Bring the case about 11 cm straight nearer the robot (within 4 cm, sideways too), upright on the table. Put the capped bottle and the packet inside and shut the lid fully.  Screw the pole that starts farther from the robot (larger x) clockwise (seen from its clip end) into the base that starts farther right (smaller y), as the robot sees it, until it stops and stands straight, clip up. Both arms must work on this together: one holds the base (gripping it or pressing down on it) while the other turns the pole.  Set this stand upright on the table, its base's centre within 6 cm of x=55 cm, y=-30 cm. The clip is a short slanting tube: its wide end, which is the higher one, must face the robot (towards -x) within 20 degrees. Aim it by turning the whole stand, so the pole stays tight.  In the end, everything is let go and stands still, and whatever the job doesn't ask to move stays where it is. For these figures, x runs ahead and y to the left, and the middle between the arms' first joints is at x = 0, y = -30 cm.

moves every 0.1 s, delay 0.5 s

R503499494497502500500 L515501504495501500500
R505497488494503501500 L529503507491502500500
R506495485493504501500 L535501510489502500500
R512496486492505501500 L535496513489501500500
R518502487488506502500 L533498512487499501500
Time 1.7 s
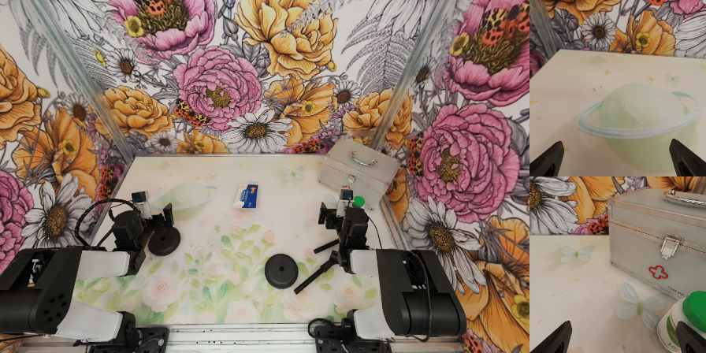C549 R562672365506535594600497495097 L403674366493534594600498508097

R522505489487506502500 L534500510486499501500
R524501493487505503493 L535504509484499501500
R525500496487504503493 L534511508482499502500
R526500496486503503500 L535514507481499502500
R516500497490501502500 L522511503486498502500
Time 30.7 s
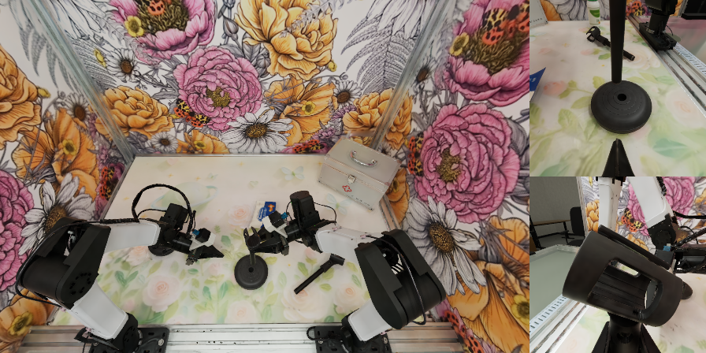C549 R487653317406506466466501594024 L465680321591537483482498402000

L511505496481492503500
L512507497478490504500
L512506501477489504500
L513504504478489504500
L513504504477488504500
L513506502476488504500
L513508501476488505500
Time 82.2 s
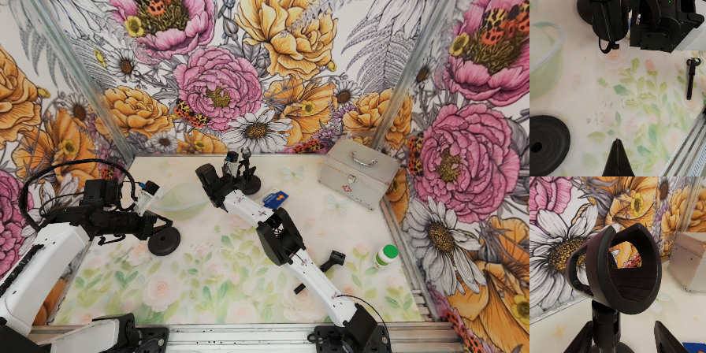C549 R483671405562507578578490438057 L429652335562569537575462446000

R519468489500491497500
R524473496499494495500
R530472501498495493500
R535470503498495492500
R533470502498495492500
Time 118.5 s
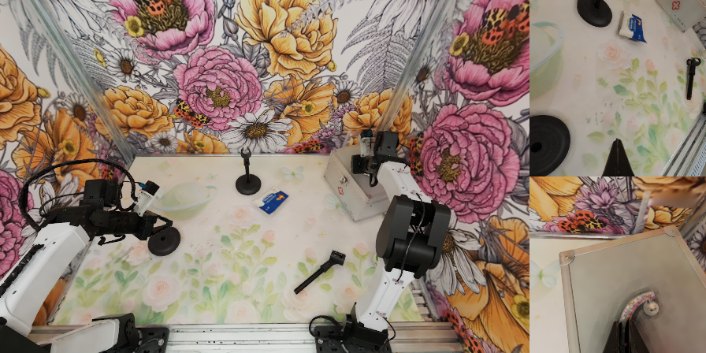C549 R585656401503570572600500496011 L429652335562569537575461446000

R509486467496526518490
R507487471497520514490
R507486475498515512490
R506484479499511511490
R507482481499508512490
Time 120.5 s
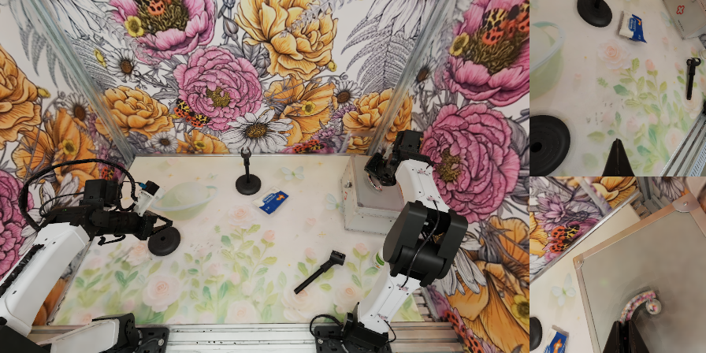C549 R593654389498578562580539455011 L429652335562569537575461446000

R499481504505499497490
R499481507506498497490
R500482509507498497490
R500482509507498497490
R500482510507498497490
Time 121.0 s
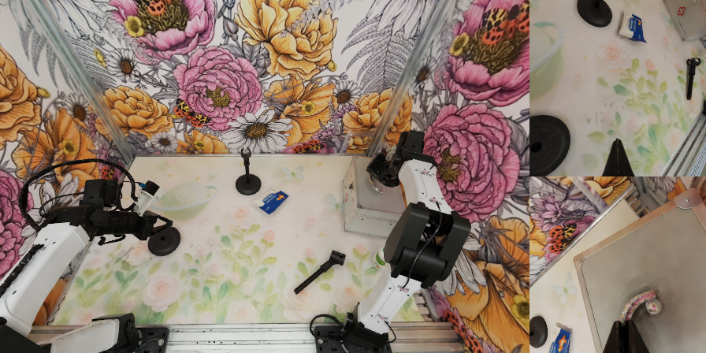C549 R594653386497580560576541450011 L429652335562569537575461446000

R500482510508498497490
R501483509507498497490
R502484509507499497490
R502485509507499497490
R502485509507499497490
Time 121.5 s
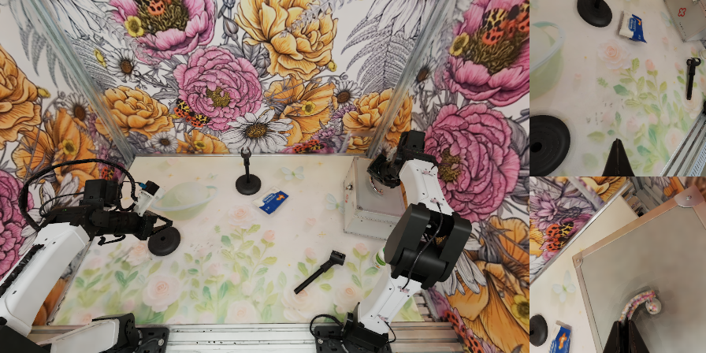C549 R594653385497581559576540449011 L429652335562569537575461446000

R502486509507499497490
R502488509506499498490
R502490509506499498490
R502492508505499498490
R501494507504499499490
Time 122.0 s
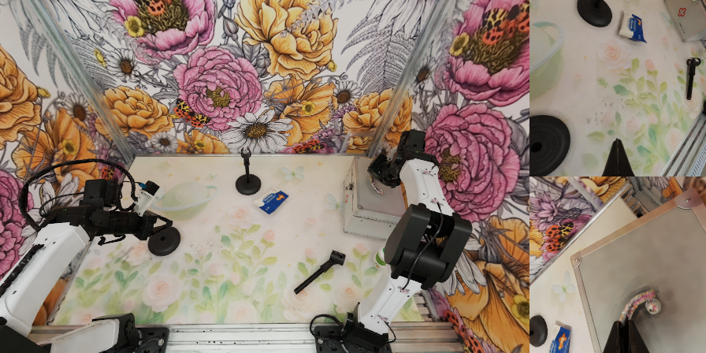C549 R594652385498581559576540449011 L429652335562569537575461446000

R501496505503499499490
R500498503
hold
hold
hold
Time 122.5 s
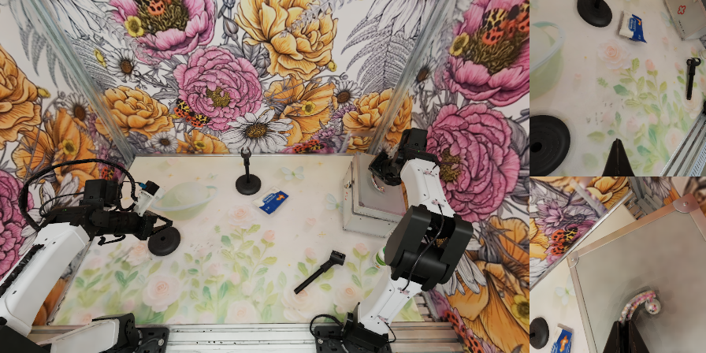C549 R595650386499578562577540451011 L429652335562569537575461447000

hold
R501501501499500501490
R501501502499499503490
R502501503498499504490
R501505504496499505490
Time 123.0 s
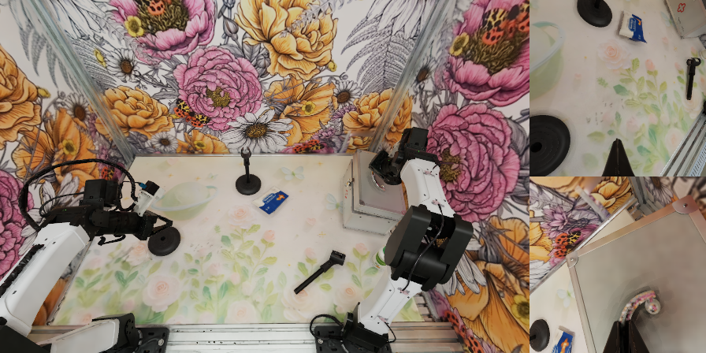C549 R595649387499577564578541452011 L429652335562569537575461447000

R500513503494499506490
R501523501491499507490
R501531500489500509490
R501533498488500509490
R500532498488499509490
R498531498488499510490
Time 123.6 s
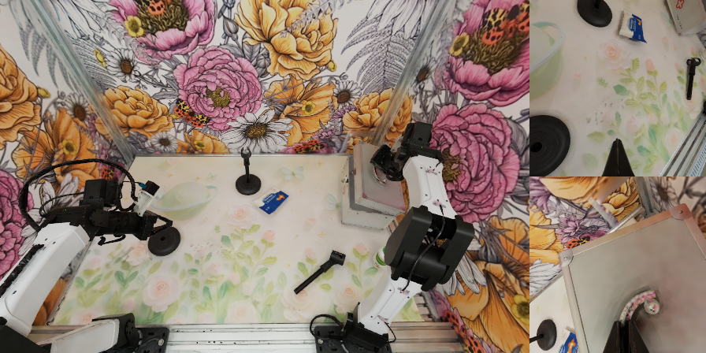C549 R594642390498573568579543456011 L429652335562569537575461447000

R497530498488499510490
R497530498488499510490
R497529496488499510490
R497528495489499510490
R497527493489499510490
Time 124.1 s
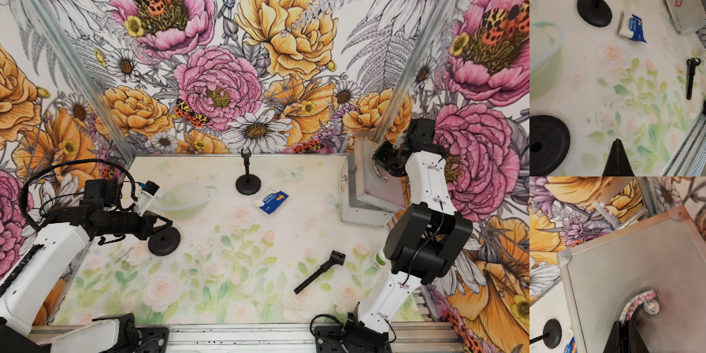C549 R595642392494574567577546456011 L429652335562569537575461447000

R496527492490499510490
R496527492490499510490
R495527492490499510490
R496528492490499510490
R496529493490499509490
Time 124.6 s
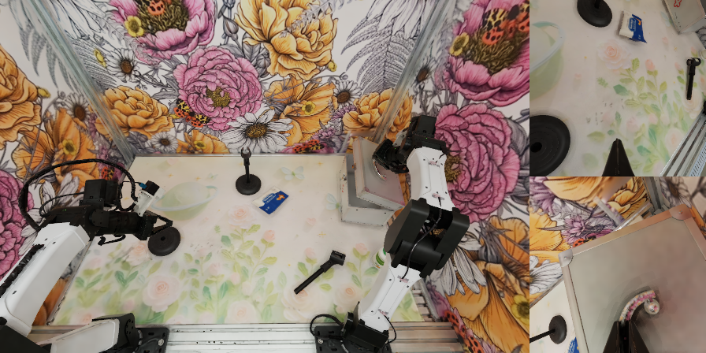C549 R595642393490575565576548457011 L429652335562569537575461447000

R496529493490499508490
R496530493489499508490
R495529493490499507490
R493526492490499507490
R492519491492499505490
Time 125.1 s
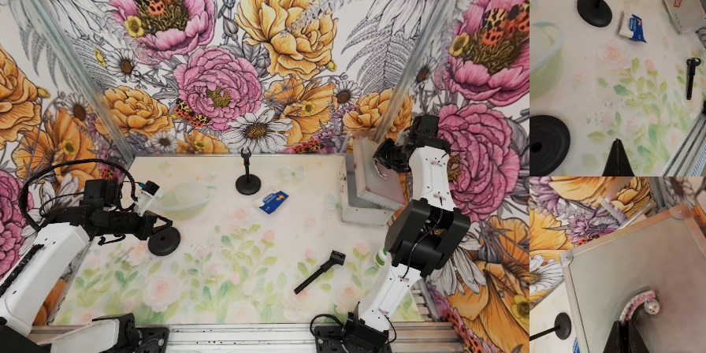C549 R595641393487574566575551458011 L429652335562569537575461447000

R494516492493500504490
R496514493494500503490
R498512495495501502490
R498512495495501502490
R498511495495501502490
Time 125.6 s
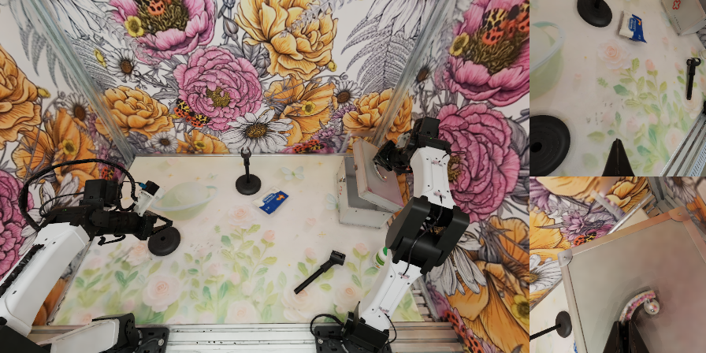C549 R596645393483576563573553456011 L429652335562569537575461447000

R498511495495501501490
R498511495495501501490
R498511495495501501490
R499511495495501501490
R499511495495501501490
R499510495496501501490
R499510495496501501490
R499510495496501501490
R499510495496501501490
R499510495496501501490
R499509496496501501490
R500508496497500501490
R501507496
R501506496
R501506496
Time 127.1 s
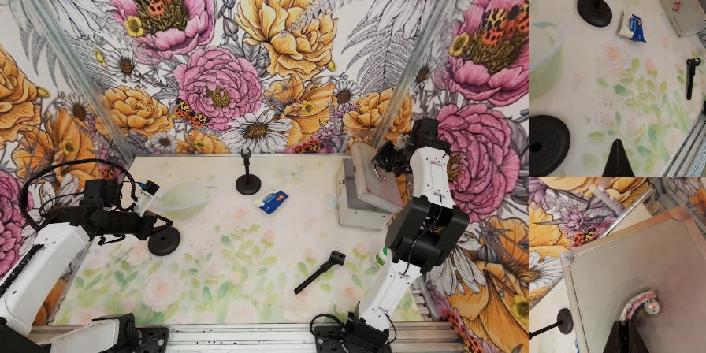C549 R595646393482576562572553456011 L429652335562569537575461447000

R502505496
R502505496
R501505497
R500505497
R500504498
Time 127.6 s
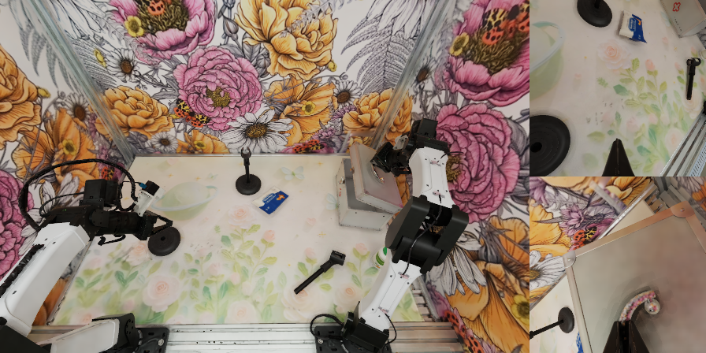C549 R595646393481576562572554456011 L429652335562569537575461447000

R501503498
R501503498
R502502499
R503501499
R503500500
R503499501
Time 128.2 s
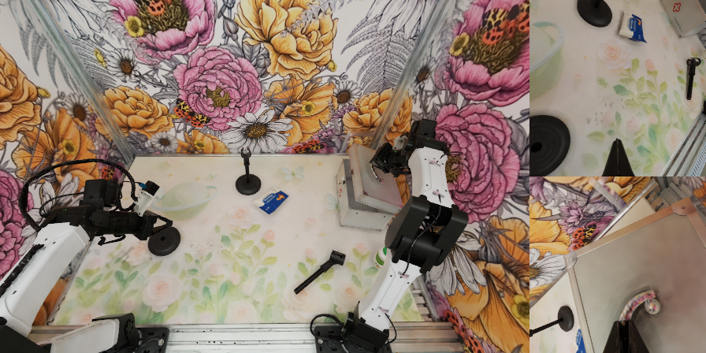C549 R594647392480577561572553456011 L429652335562569537575461447000

R504498501
R504498501
R503498502
R503498502501502499517
R503498502501502499517
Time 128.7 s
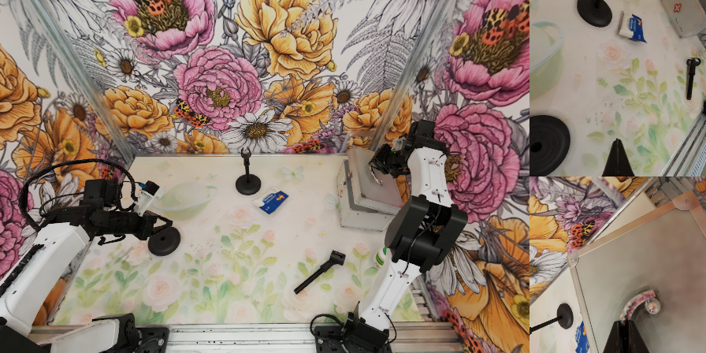C549 R593648392480578559572553456011 L429652335562569537575461447000

R503497502501501499514
R502489507505499498500
R502488508506499498500
R502488508506499498500
R505475507506499498500
R509461507506499498500
R504461502506496490500
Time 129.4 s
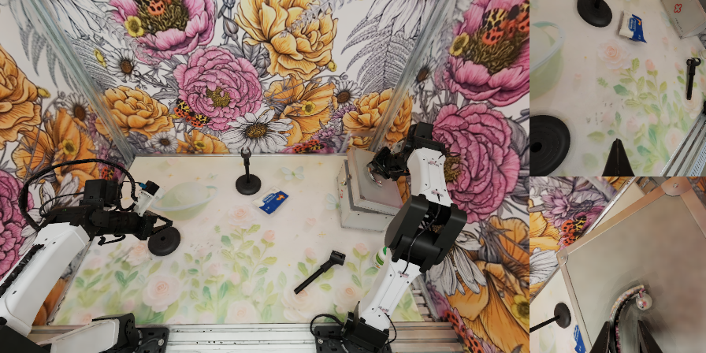C549 R593651390480581556570551451027 L429652335562569537575461447000

R494469494505492483500
R481482485503489479500
R474479483504487475500
R473470486509486472500
R476465490512485470500
R479467490512486470500
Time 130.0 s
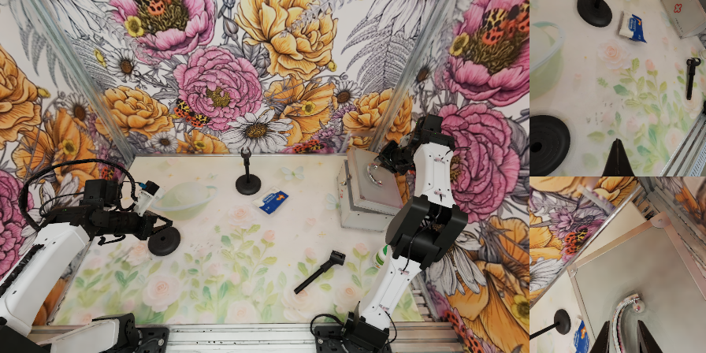C549 R599646390488582557573546450027 L429652335562569537575461447000

R481470491512486470500
R481473491512487470500
R480473491512487470500
R480472491512487470500
R480472491512487471500
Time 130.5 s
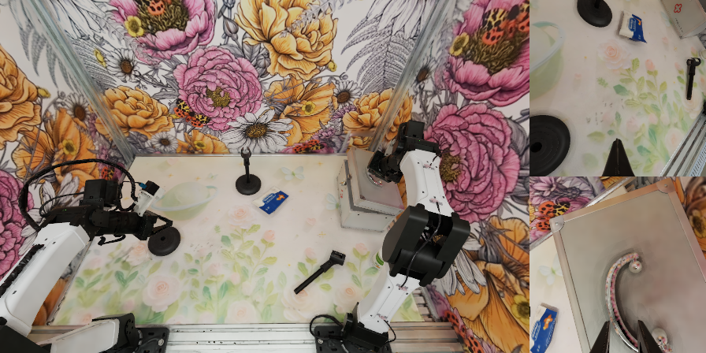C549 R590647380504586550589519459027 L429652335562569537575461447000

R481473490512488471509
R482475490512488471509
R482476489512488472510
R483478489511488472506
R485478489511489472509
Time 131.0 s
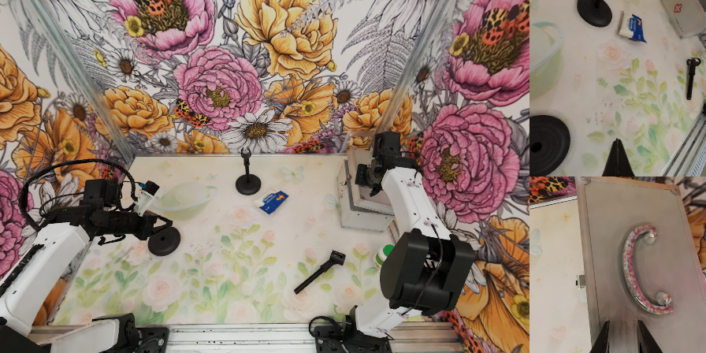C549 R583648371525581553596487474027 L429652335562569537575461447000

R485478490512489472506
R487479490512489473508
R488480490512489473506
R489481491512490473509
R489481491512489474506
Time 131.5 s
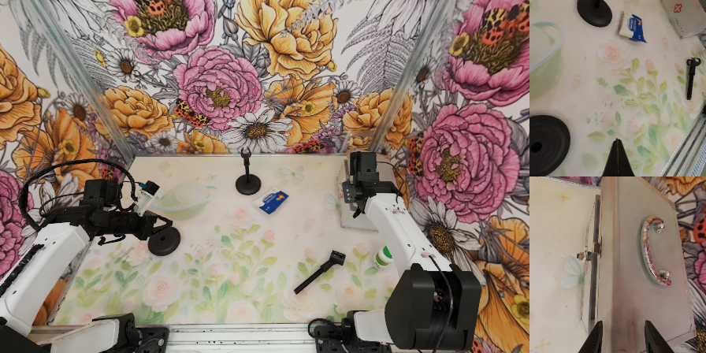C549 R576650362543569558588455489043 L429652335562569537575461447000

R491482492513489474508
R493481494513490475505
R494477499513492482500
R494475503513492485500
R495475503514492486500
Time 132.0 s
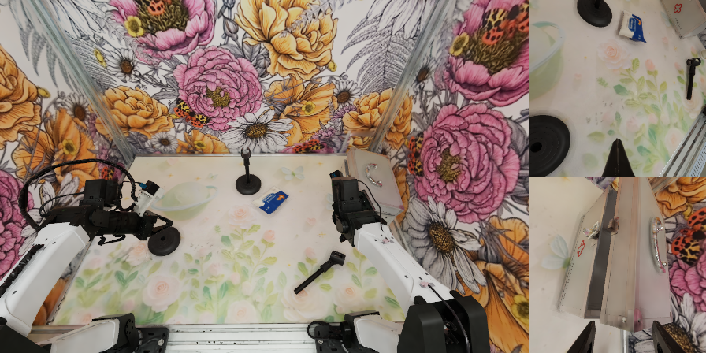C549 R573654354556552565568427501056 L429652335562569537575461447000

R494479501513492487500
R492480502511492490500
R492477504512492491500
R493477504512492491500
R494481502512492490500
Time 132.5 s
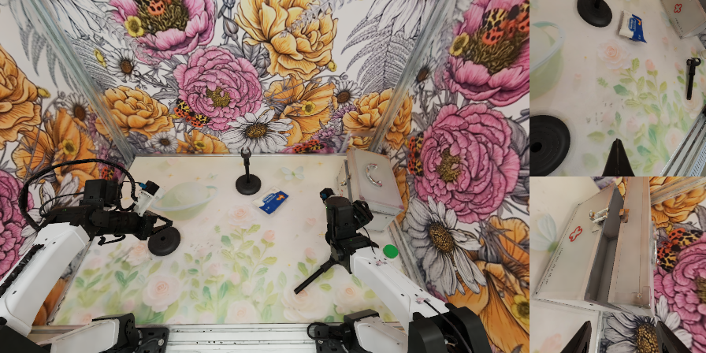C549 R574657349561535571546411505061 L429652335562569537575461447000

R494481502512493491500
R493479504512494495500
R493478506511495498500
R492477506510495500500
R493481505509496501500
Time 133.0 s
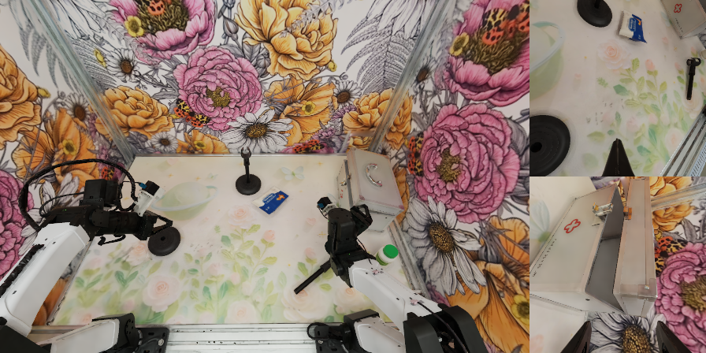C549 R574659347562526574531405507061 L429652335562569537575461447000

R492483505508496501500
R493483505509496502500
R493485504508496502500
R493488503506496502500
R494493502504497501500
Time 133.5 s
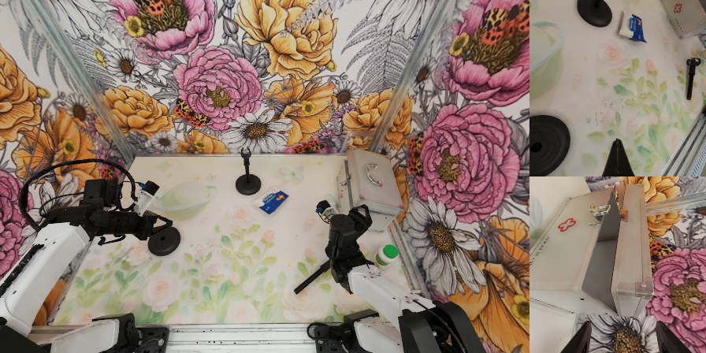C549 R575658347562520576525403506061 L429652335562569537575461447000

R496498501
R498502501
R500503500
R500503500
R501503500
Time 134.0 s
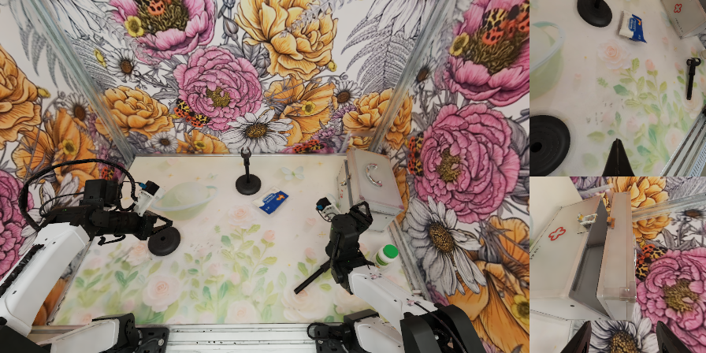C549 R573653349560515579526403499061 L429652335562569537575461447000

R501503500
R501503500
R501503500
R501502500
hold
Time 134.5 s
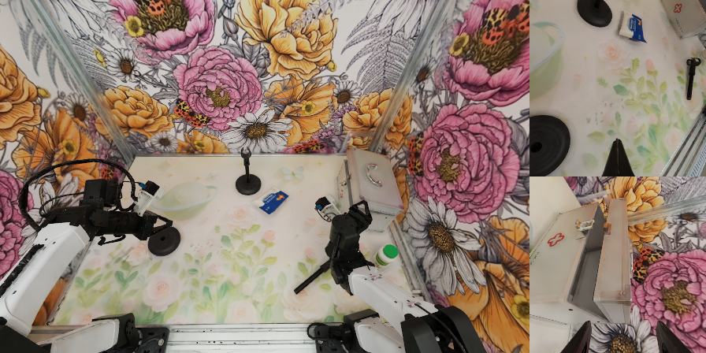C549 R573653349558514580526403498061 L429652335562569537575461447000

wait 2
R505504509499500497500
R510509519499500493500
R513508524500500494500
R513497523504499496500
R511485523508498499500
R510480525509498500500
R505481522508498501500
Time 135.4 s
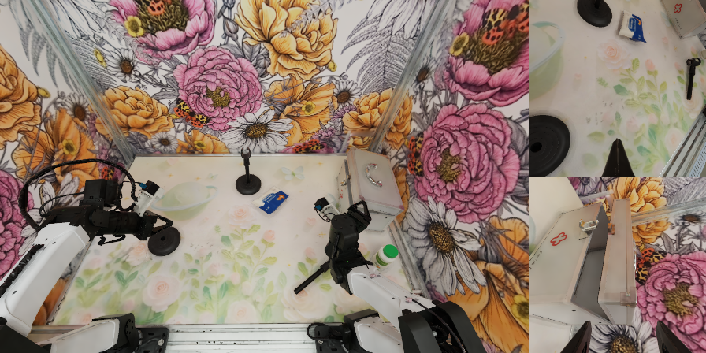C549 R574657351559516579523403503061 L429652335562569537575461447000

R500481517507498501500
R498483511506498501500
R498485509506498500500
R498485509506498500495
R498485509506498500495
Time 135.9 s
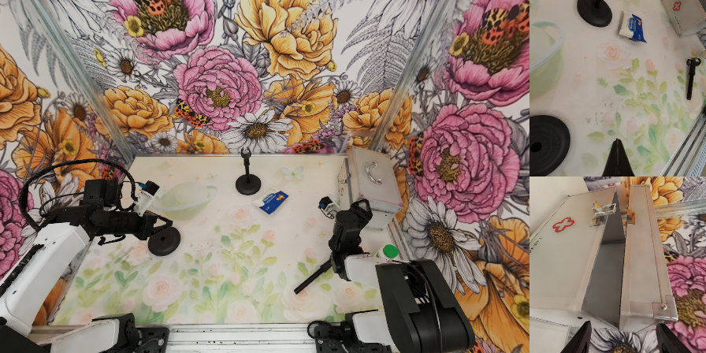C549 R580661357561516577520402505061 L429652335562569537575461447000

R499486507505499501490
R500493503503500500490
R502500499500501500490
R502502498499501500490
R502501498500501500490
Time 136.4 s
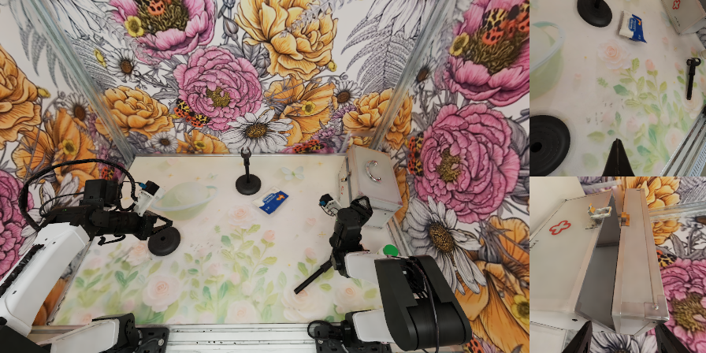C549 R579658359559514580520402502057 L429652335562569537575461447000

R502499498501501500490
R502498498501501500490
R502498498501501500495
R502498498501501500495
R505490498502501508495
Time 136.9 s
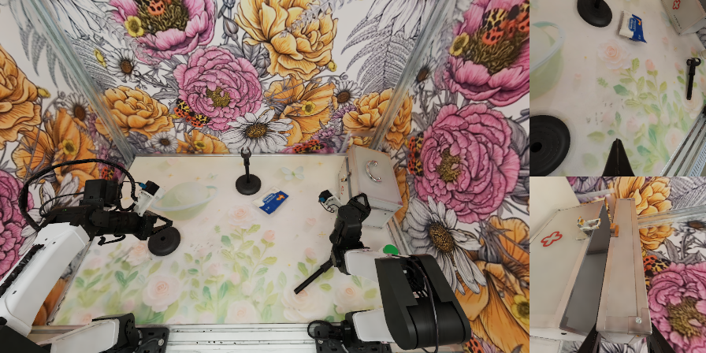C549 R579657360558513580520402501040 L429652335562569537575461447000

R509482497503501515505
R513475497504501522500
R514473498505502526500
R516473499505502528500
R517473499505502530500
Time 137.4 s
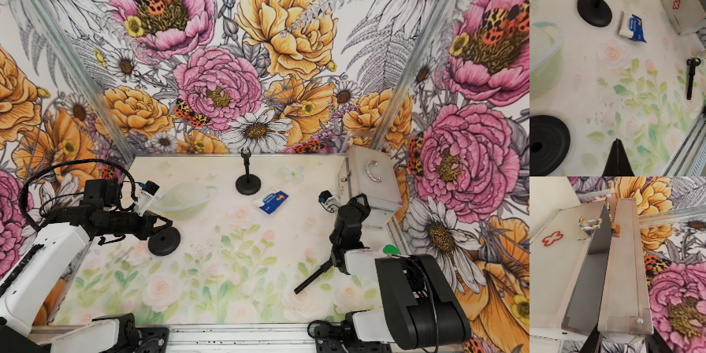C549 R579657360558513580520402501040 L429652335562569537575461447000

R518475498505501530500
R517476497505501531500
R517478496505500531500
R517480496505500532500
R517482496505500532500
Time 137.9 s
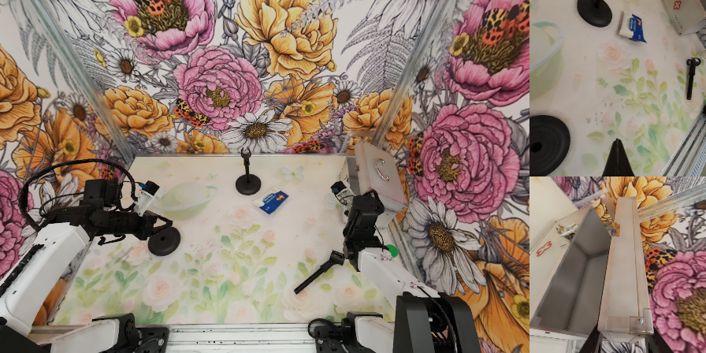C549 R585648359554525581546412497040 L429652335562569537575461447000

R516484496505499533500
R516487496505499533500
R516489498505498533500
R516492499505497533500
R517495499504497533500
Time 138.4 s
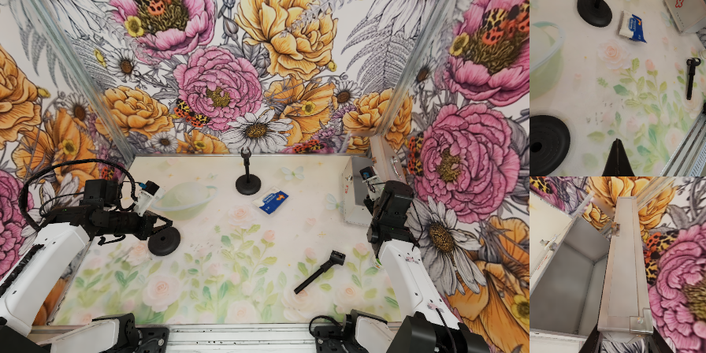C549 R595640358545538581573432490040 L429652335562569537575461447000

R508498500503498525500
R507501500502498523500
R506502500502499522500
R509502500502499523500
R503503501501498519500
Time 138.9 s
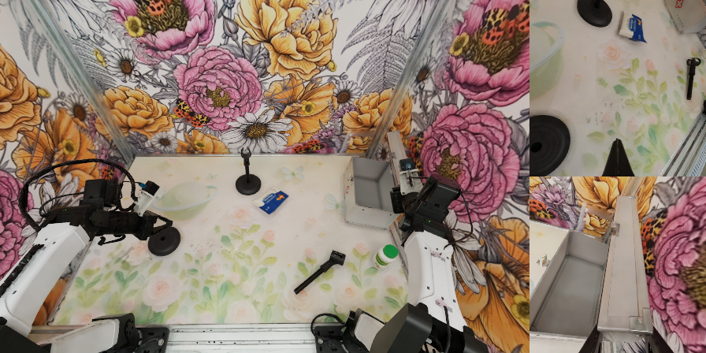C549 R606635355531545583592462486040 L429652335562569537575461447000

R501504501500498517500
R500505501500499516500
R501505500500499517500
R501506500500499517500
R501506500499499517500
